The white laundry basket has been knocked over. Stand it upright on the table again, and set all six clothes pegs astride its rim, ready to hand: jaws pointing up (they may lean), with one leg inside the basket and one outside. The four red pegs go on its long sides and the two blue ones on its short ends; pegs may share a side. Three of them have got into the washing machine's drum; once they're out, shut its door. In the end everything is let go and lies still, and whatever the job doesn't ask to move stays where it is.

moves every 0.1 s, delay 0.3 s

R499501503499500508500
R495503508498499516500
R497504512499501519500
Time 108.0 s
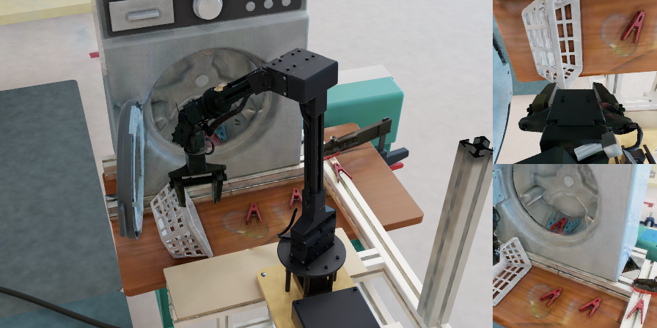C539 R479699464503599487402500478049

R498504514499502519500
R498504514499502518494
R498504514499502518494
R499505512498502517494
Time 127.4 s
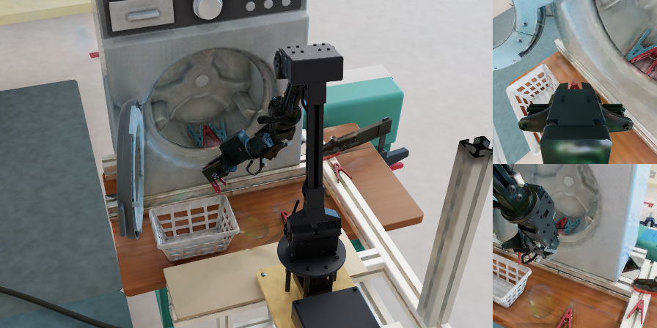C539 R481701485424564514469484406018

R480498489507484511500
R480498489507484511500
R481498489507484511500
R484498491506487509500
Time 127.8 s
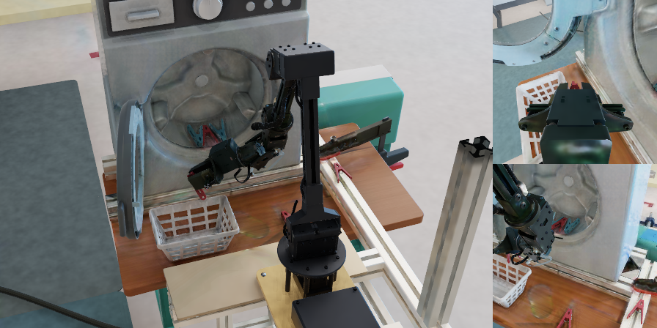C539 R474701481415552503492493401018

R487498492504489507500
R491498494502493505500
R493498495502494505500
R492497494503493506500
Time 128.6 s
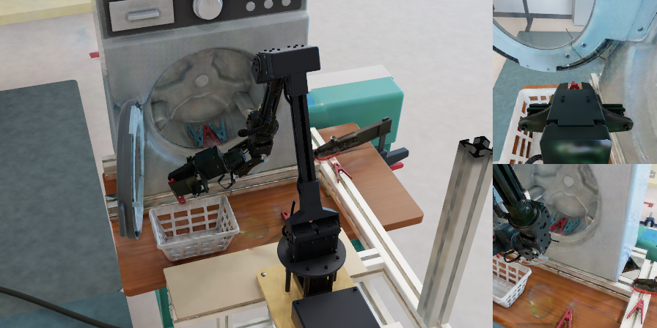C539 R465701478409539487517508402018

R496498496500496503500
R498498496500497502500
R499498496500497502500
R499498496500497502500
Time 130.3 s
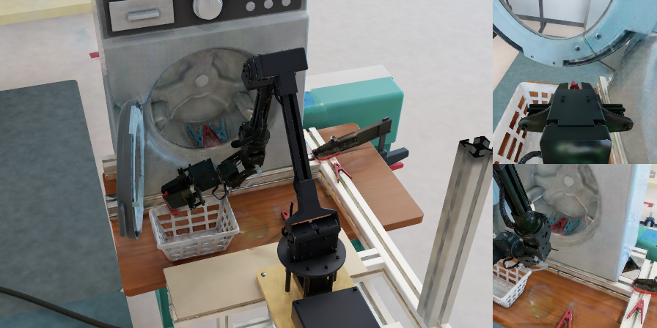C539 R463708476409535478527513405018

R500501503500502500514
R500500503499502500509
R501500502
R501500502
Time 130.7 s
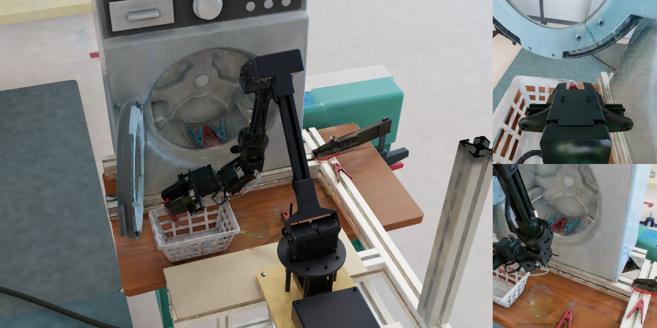C539 R462711476409534478527513405026

R500500502
R507491504497507494500
R514483506495512489500
R520481508496514486500
R523483508496514486500
R527489506495514485500
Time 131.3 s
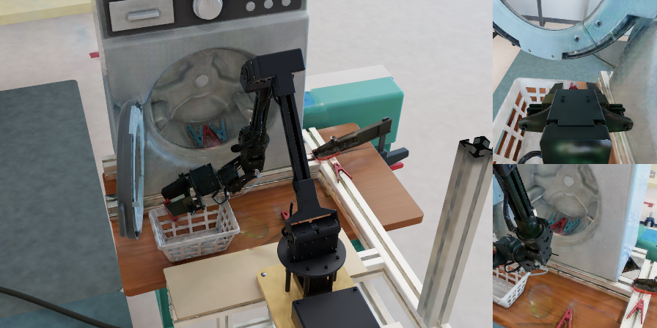C539 R463709476409537481524509403031

R529494506496513485500
R531496507496513486500
R531497507495514486500
R531497507495514485500
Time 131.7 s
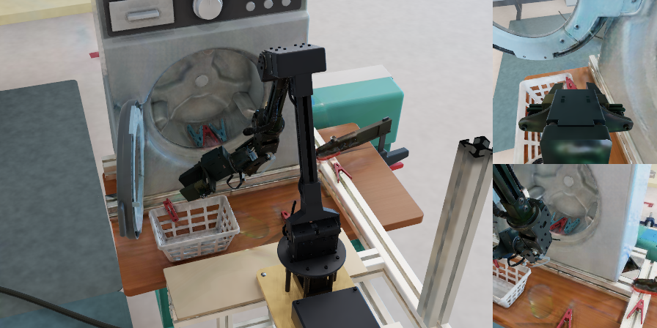C539 R472704478416553494505497400031

R530497506496514485500
R530497507496514486500
R530497506496514486500
R530500507496514485500
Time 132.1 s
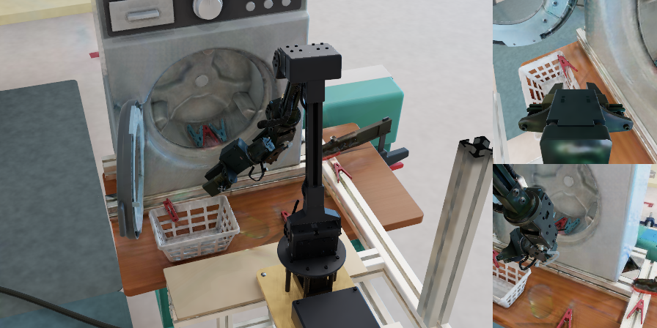C539 R484703480428569502485488402031

R529502506496513485500
R527506506496513486500
R526507507496514486500
R525511506496514485500
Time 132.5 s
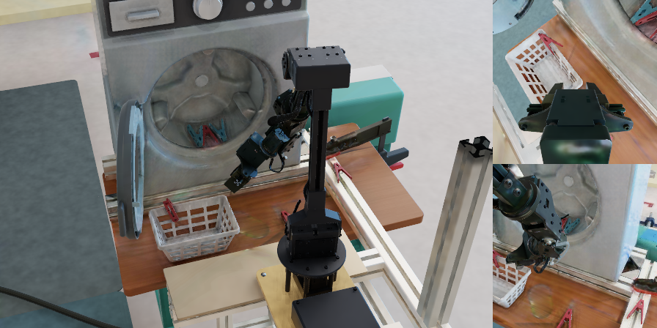C539 R495704481444583506465483408031

R523514507496513485500
R522517507496513486500
R521520505495513486500
R519519505496512487500
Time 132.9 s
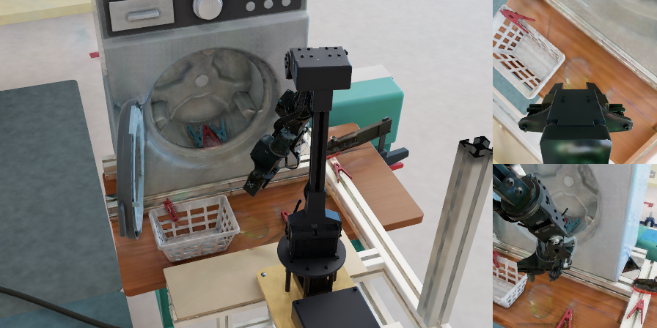C539 R505708482464593507445485418031

R515517505497509489500
R512514503497507491500
R507508503499504495500
R506506504500503496500
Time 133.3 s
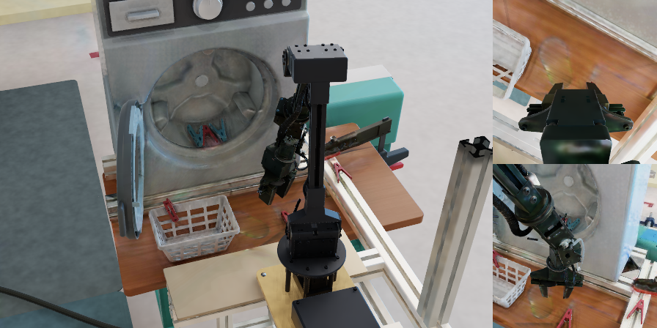C539 R513715484484599504428491431031

R507507504500504495500
R506507503500504496500
R506506503500503496500
R506505504500503496500
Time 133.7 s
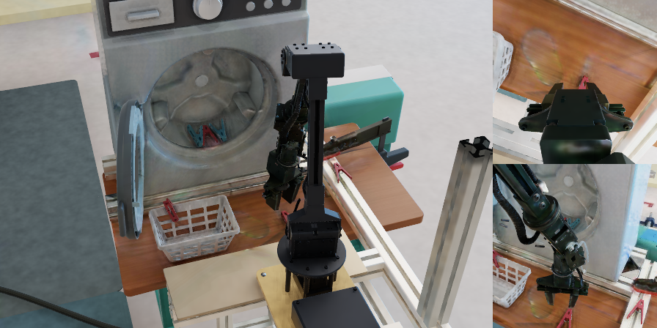C539 R516718484492600500423494437031

R506506504500503496500
R506506503500503496500
R503503503
R501501503
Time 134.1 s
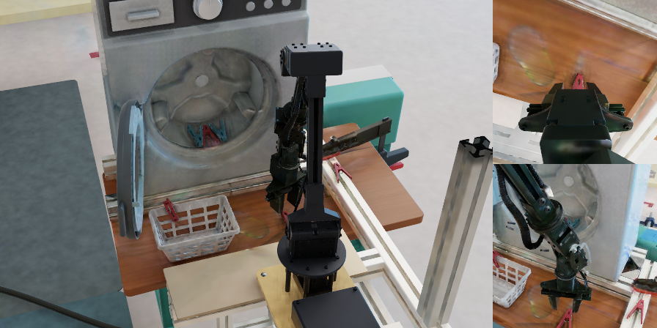C539 R519721484498600498419497441031

R500500502
R501500503
R501500502
R501500503
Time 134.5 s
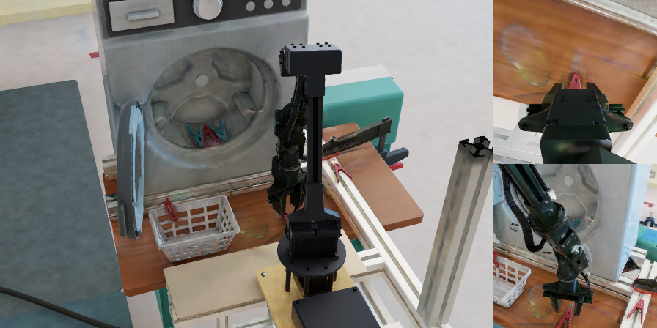C539 R520722484500600497418498443031

R500500503
hold
hold
hold
R500508500
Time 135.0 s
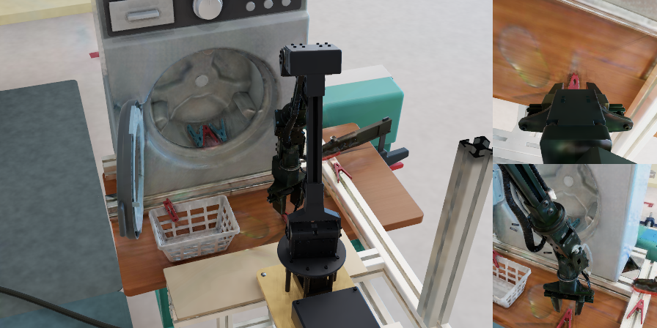C539 R520722485500600498418499443031

R500516499
R500517498
R500515498
R500510500
R500507499
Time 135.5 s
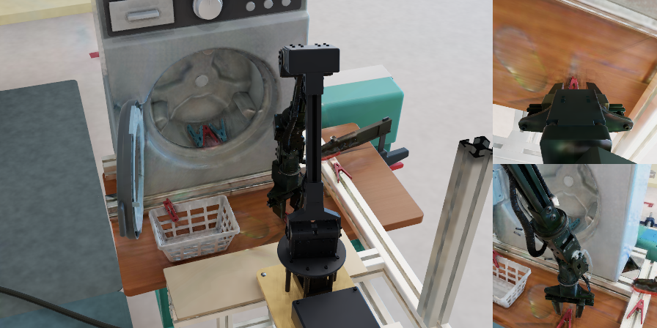C539 R520726485501600499418500443031

R500503501500500500494
R500501500500500500494
R500500500500500500488
R500500499499500500488
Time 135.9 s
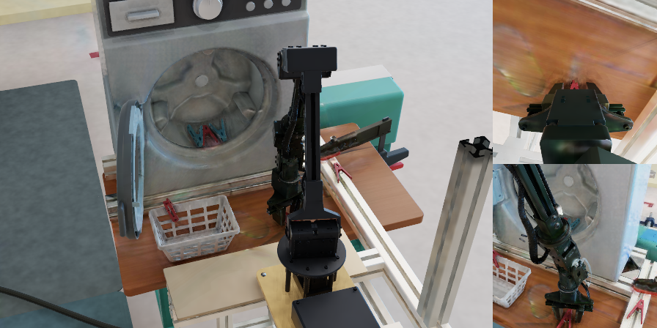C539 R520729485501600499418500443030

R500500500500500500488
R500500500500500500490
R500500499499500500494
R500500500500500500494
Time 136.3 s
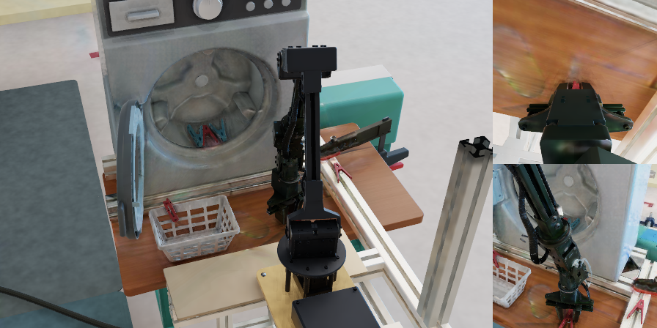C539 R520729485501600499418500443018

R497483499501495506494
R495465497502491512504
R489457495504491515500
R487458492504491515500
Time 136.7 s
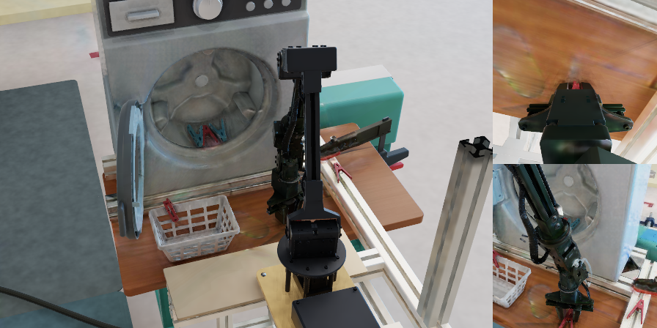C539 R519729485499600499419499441018

R481463487504490514500
R478466486504490515500
R476472484503490515500
R475478484504489515500
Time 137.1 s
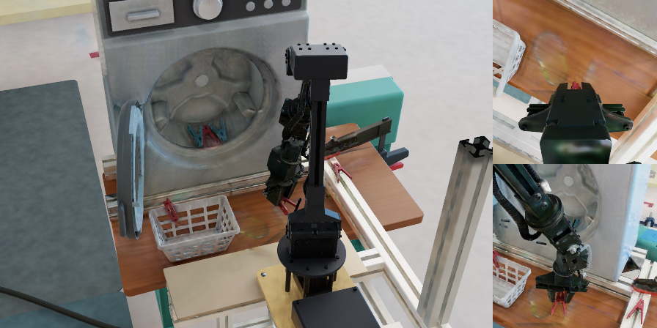C539 R514714483479598502431487429018

R475484484504489515500
R475489484503489515500
R475493484503488515500
R475496483503488515500
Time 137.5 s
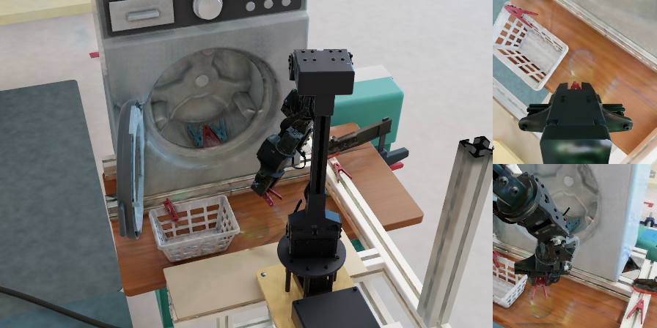C539 R505704478459591503445478419018

R475497483503488515500
R475498483502488515500
R476500482501488514500
R476500482501488515500
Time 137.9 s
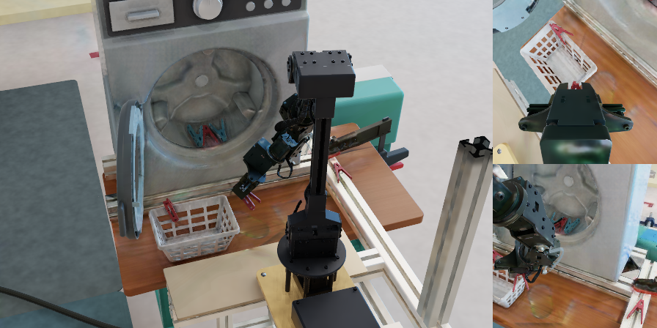C539 R495702473441581501464475410018

R475500482501488515500
R476500482502489515500
R476499482502488515500
R476499482501488515500
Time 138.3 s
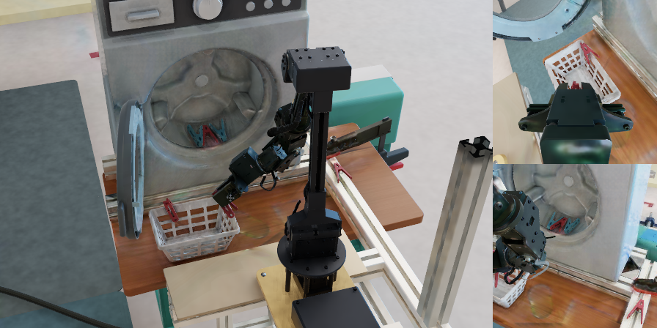C539 R486701468426567493485474404018

R485499489500493509500
R488500490500494507500
R485498491502493510500
R485499489501493510500
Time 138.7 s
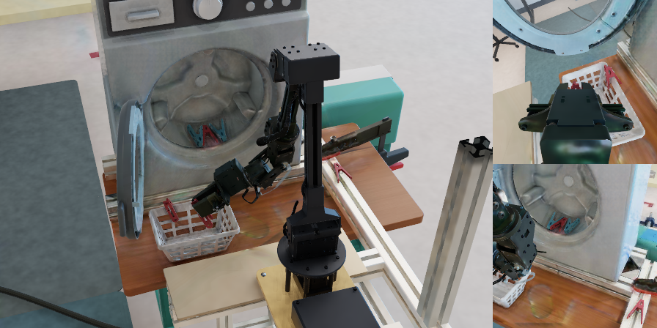C539 R477701462417553483505477403018

R491499494501496506500
R492499496501497505500
R491498496502497506500
R491498495501496506500
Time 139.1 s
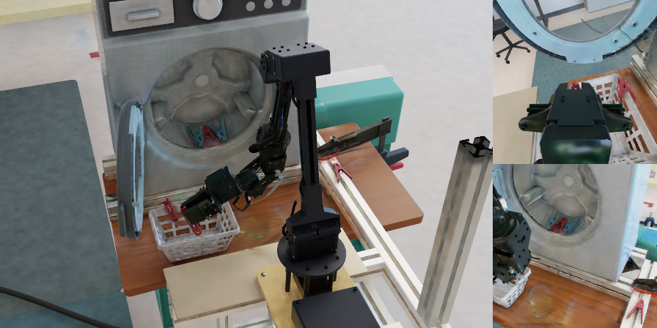C539 R473701458414545476516479404018

R491498495501496506500
R491498496501497506500
R492498496501497506500
R493498497501498505500
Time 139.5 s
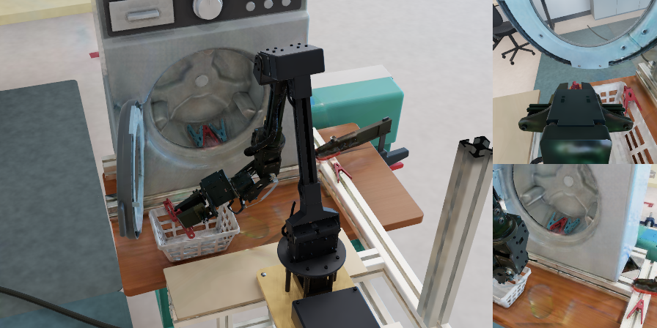C539 R470701456413540472522482404018

R496499498
R497498499
R498498501
R498498500
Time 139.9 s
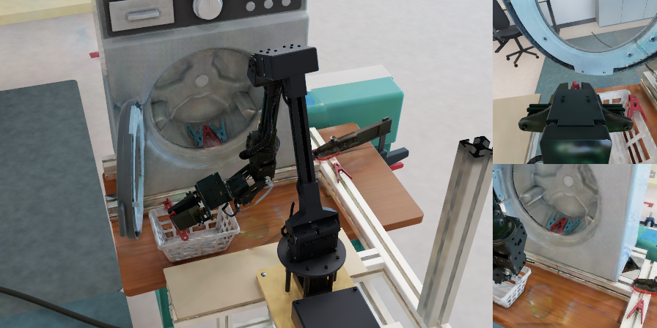C539 R468701455412536470526484405018

R498498501
R498498501
R499498500
hold
hold
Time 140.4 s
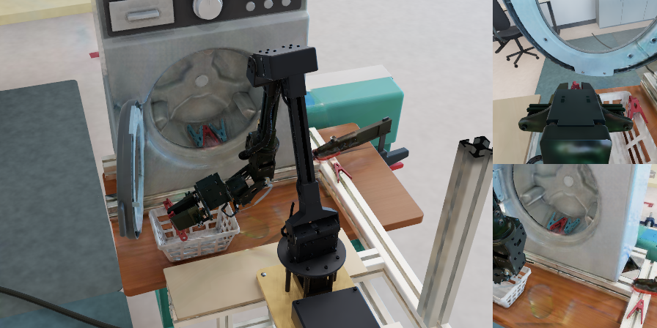C539 R468701455411535470526484405018

hold
R500511500
R500522500
R501524499
R501521500
R501514501
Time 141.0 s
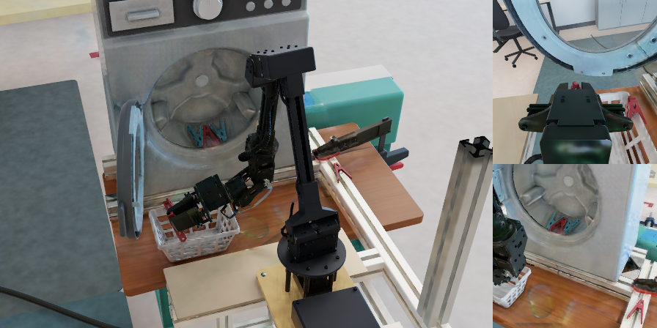C539 R467703455411534470526486405018

R501510501
R501505501500500500514
R500502502500500500514
R500501502500501499509
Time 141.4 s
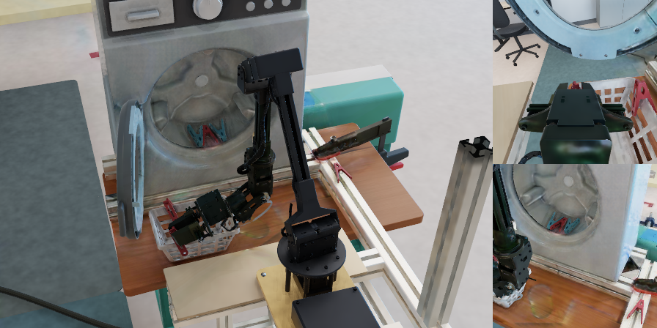C539 R467711455411534469527485405018

hold
hold
hold
R511489504498506494500
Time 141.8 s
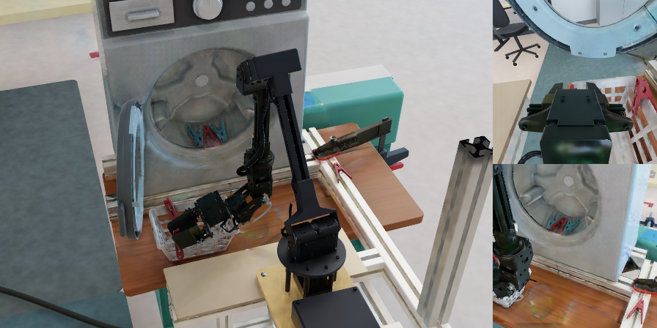C539 R467711455411534469527485405031

R520478508495512489500
R527478514496514487500
R529486520497513487500
R531493523496514487500
R532495524497514487500
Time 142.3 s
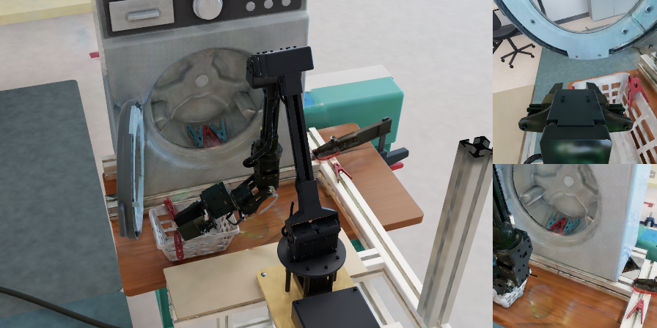C539 R471706457412540476517478404031

R520497515499509492500
R520497516499509491500
R527498519496511488500
R521497517499509492500
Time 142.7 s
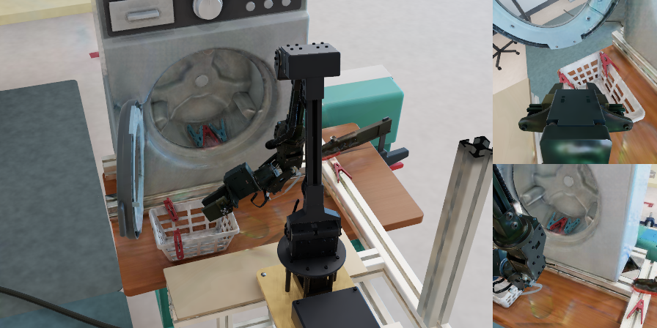C539 R482703464416553487496470405031

R522498518499509491500
R528498521497511487500
R520497518500509491500
R521498517500509492500
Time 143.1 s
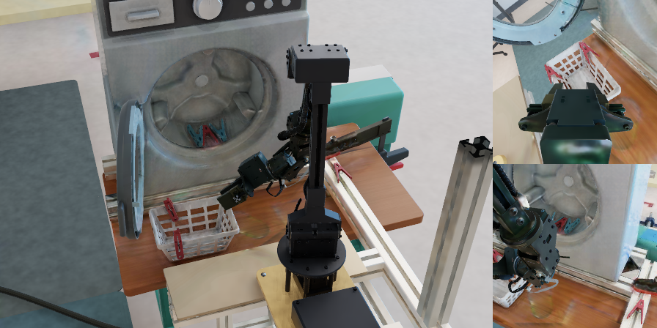C539 R490703469422562493481465408031

R528501520496512488500
R521500517499509491500
R521501516499508491500
R528503519496511487500
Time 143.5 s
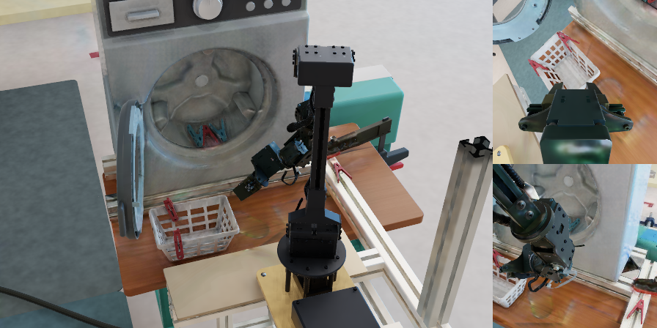C539 R498703475431572498464463414031

R521501516499508491500
R521503516499508492500
R528507519496512488500
R522505515498509491500
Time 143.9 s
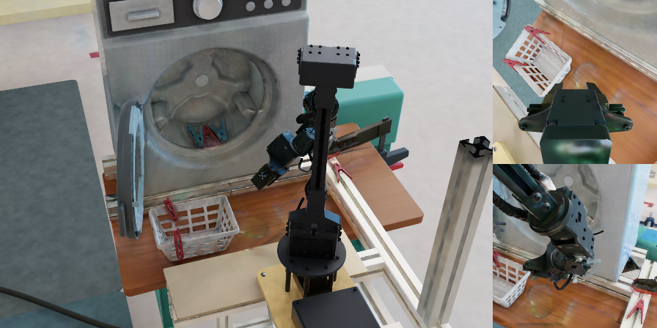C539 R507703482441581503449466421031

R521505514497508491500
R528508518495512488500
R521506515498508492500
R522505515498508491500
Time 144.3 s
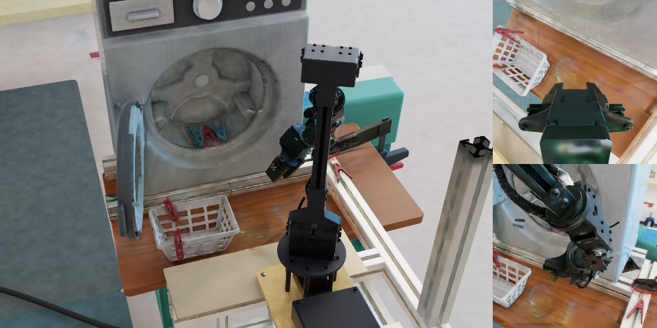C539 R515704488452587506436469430031

R529507518495512488500
R521506514498508492500
R521506514498508491500
R528507519496512488500
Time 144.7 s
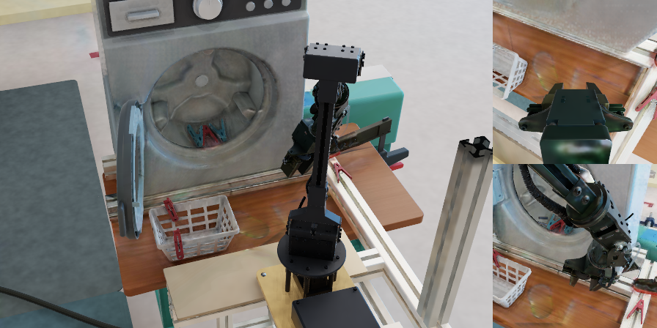C539 R523707494465593506423475441031

R521505516498508492500
R519505513498507492500
R522505513496509490500
R520505514497508492500
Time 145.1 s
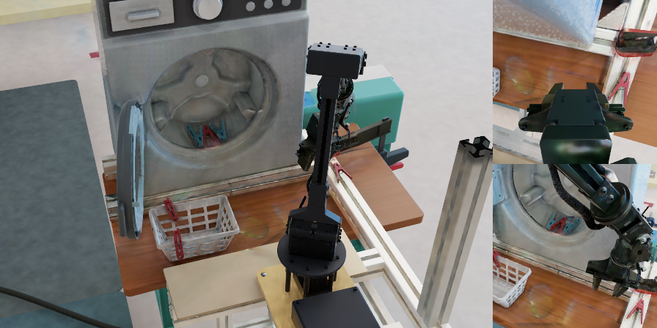C539 R532709500478597505413482454031

R513504507498504496500
R511503504497504496500
R512503505497505495500
R512503506498504495500
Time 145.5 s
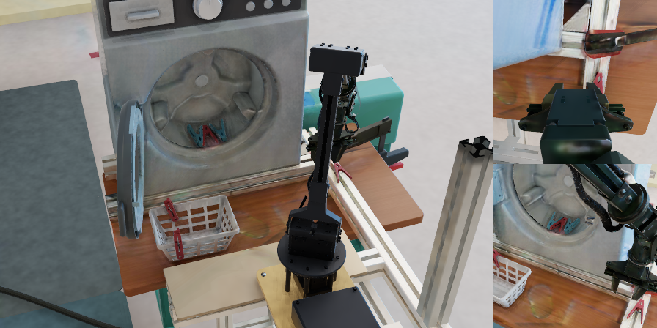C539 R539710506489599504407491463031

R510503504498503496500
R509502503498503497500
R509502503498503497500
R509502503498503497500
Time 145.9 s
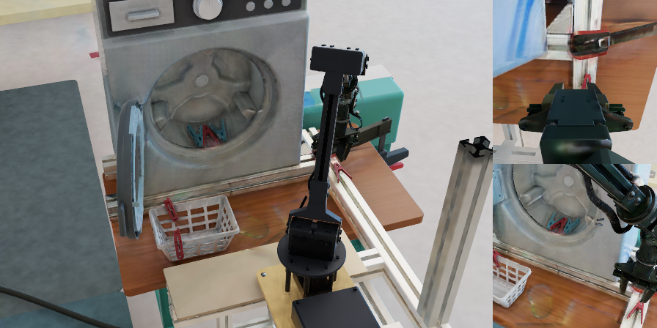C539 R542711509494600502405495469031

R509503503498503497500
R508502501498503497500
R505501499
R503500498
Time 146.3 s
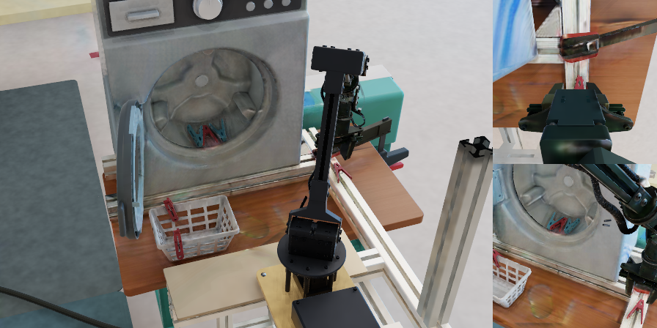C539 R545712511498600501404498472031

R503500499
R503501499
R503500499
R502500499
